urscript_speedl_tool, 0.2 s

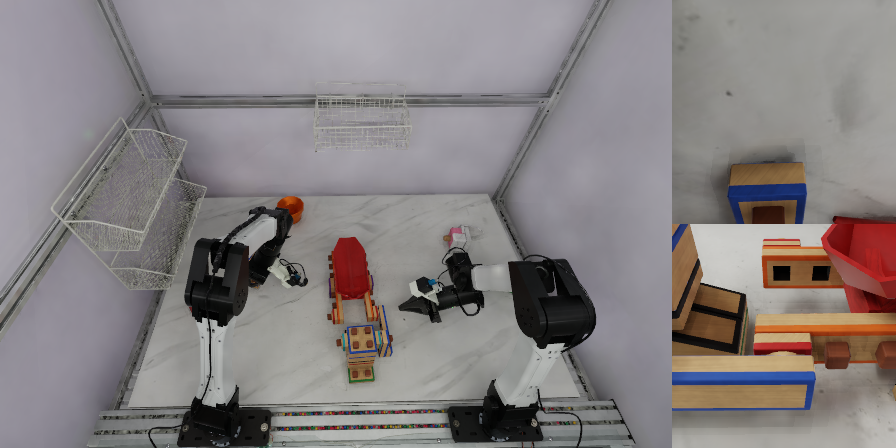R 185 814 396, -93 37 -7, -8 -1 100, 0. L -232 833 503, -40 91 -6, -26 -18 -95, 55. Camera 878, 0 76 65, 100 0 0

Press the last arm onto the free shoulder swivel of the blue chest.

speedl(in_tool([0.000, 0.000, 0.000, 0.00, 0.00, 0.00]), a=5) # right
rq_move(255) # right
speedl(in_tool([0.006, -0.001, 0.030, 0.01, -0.01, -0.01]), a=5) # left
rq_move(105) # left
